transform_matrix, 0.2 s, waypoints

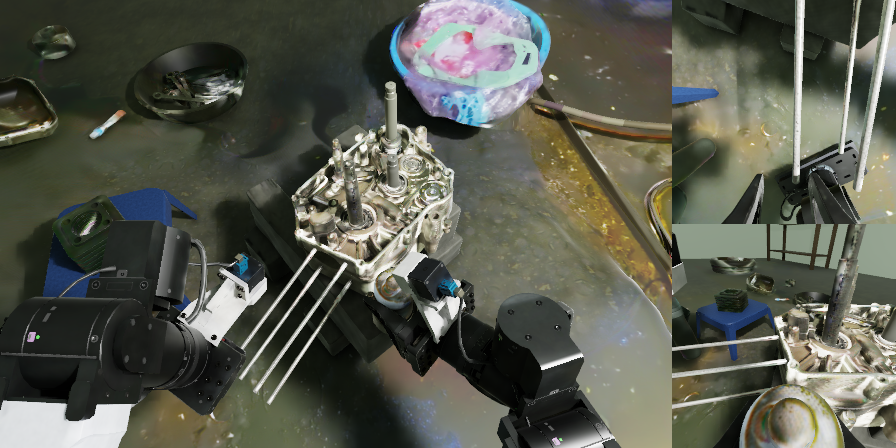R 240 -12 249, 63 76 -16, 77 -63 6, 46. L 151 178 236, 28 -5 -96, -50 -86 -10, 36. Camera -15 -7 738, 58 10 -81, 6 -99 -8
right matrix: 0.054 0.772 0.633 0.240 0.167 -0.632 0.757 -0.012 0.985 0.064 -0.163 0.249; gripper: 0.046
left matrix: 0.819 -0.503 0.277 0.151 -0.509 -0.859 -0.055 0.178 0.265 -0.096 -0.959 0.236; gripper: 0.036

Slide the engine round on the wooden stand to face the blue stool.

right matrix: 0.058 0.780 0.623 0.240 0.158 -0.623 0.766 -0.007 0.986 0.054 -0.160 0.253; gripper: 0.001
left matrix: 0.816 -0.517 0.260 0.155 -0.509 -0.854 -0.102 0.171 0.274 -0.049 -0.960 0.228
